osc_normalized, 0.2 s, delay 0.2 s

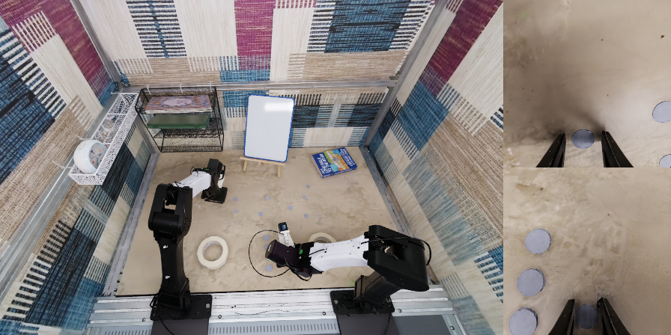R 185 -59 14, 54 11 -84, 20 -98 0, 21. L 420 212 14, 18 -5 -98, -21 -98 1, 36. Camera -120 55 908, 63 0 -78, -3 -100 -2

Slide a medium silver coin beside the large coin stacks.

[-0.018, 0.000, 0.008, 0.010, -0.005, 0.005, 0.57, 0.004, 0.001, 0.003, 0.000, 0.000, 0.000, 0.21]
